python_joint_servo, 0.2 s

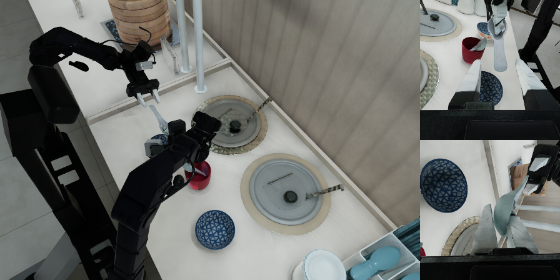R joints 26 106 -82 24 53 -124, 316 -45 202, -4 89 -45, 27 44 86, 12. L joints -17 106 -71 1 -74 26, 328 66 219, -10 -98 -16, -96 5 29, 43. Camera 113 -559 920, 33 47 -82, 81 -59 -1
right.servo_j([0.459, 1.843, -1.429, 0.424, 0.926, -2.162])
right.gripper.move(0.012)
left.servo_j([-0.289, 1.850, -1.244, 0.019, -1.289, 0.457])
left.gripper.move(0.043)

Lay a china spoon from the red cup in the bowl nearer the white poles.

right.gripper.move(0.000)
left.servo_j([-0.315, 1.849, -1.222, -0.037, -1.264, 0.416])
left.gripper.move(0.042)
